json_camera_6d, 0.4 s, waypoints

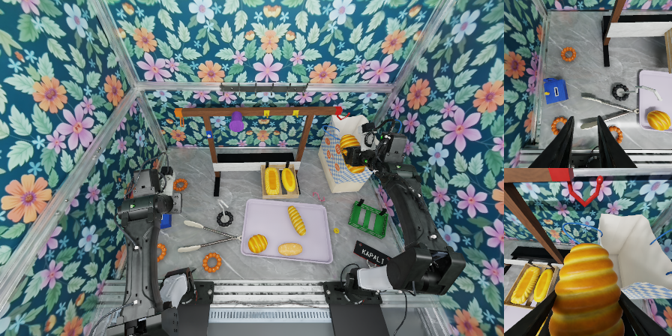R 382 -68 797, -15 -35 92, 99 -9 13, 66. L -273 117 729, -1 8 100, 100 1 1, 31. Camera 901, 1 -63 -78
{"right": {"position": [0.382, -0.068, 0.797], "rotation": [-0.034, -0.933, -0.359, 0.988, -0.086, 0.131], "gripper": 0.066}, "left": {"position": [-0.273, 0.117, 0.729], "rotation": [0.005, -0.997, 0.079, 1.000, 0.005, 0.009], "gripper": 0.031}}

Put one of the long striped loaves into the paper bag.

{"right": {"position": [0.470, -0.170, 0.820], "rotation": [-0.024, -0.863, -0.505, 0.993, -0.079, 0.087], "gripper": 0.062}, "left": {"position": [-0.273, 0.117, 0.729], "rotation": [0.005, -0.997, 0.080, 1.000, 0.006, 0.011], "gripper": 0.031}}
